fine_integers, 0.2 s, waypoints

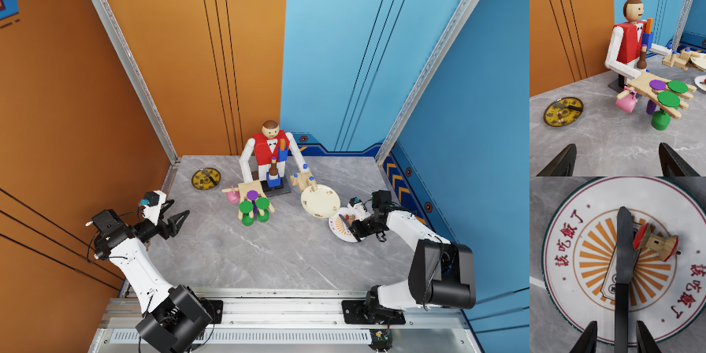R 285 -314 56, 27 16 -95, 36 -93 -5, 33. L 249 339 284, 80 -55 -24, -57 -82 -1, 71. Camera -123 55 885, 64 1 -77, 0 -100 -1
28515,-31408,5625,-29502,-5355,-4582,3318,24923,33950,28395,21258,-6688,16613,7118

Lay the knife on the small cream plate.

29548,-31366,4443,-29638,-5133,-4984,3396,24922,33945,28390,21262,-6671,16588,7084
